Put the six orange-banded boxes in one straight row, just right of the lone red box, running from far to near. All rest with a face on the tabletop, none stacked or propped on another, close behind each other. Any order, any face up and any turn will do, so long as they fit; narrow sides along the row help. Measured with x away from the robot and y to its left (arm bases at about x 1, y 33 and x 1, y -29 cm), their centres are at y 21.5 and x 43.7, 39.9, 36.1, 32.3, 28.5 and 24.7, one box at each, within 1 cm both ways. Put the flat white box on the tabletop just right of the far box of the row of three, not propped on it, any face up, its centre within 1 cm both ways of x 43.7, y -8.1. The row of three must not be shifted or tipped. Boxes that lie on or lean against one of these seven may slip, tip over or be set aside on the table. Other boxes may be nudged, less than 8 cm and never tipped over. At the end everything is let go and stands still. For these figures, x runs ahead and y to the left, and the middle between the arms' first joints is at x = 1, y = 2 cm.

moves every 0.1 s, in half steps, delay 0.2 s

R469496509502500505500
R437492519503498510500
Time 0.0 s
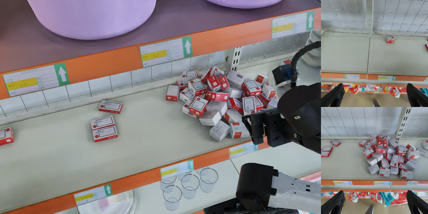C548 R552627363473553580595500532093 L384624309472555579594497535093

R408500529501496509500
R393506534500494504500
R401516539497496501500
R414522544497498501500
R441526565498502499500
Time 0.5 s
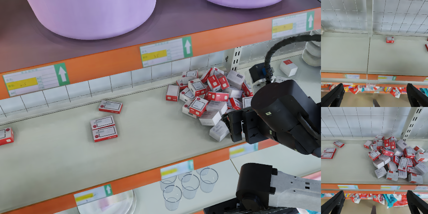C548 R538631367473556578594499533093 L384624309472555579594497535093

R441528576500490496500
R473538597498492493500
R496540610498492493500
R526534617504488495495
R536526617508480497495
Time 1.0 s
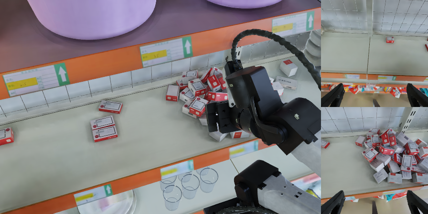C548 R539642382491565576599496515093 L384624309472555579594497535093

R564512623516474498488
R587498630523472496490
R608498621527470497487
R618496612529468496491
R617482603536468497492
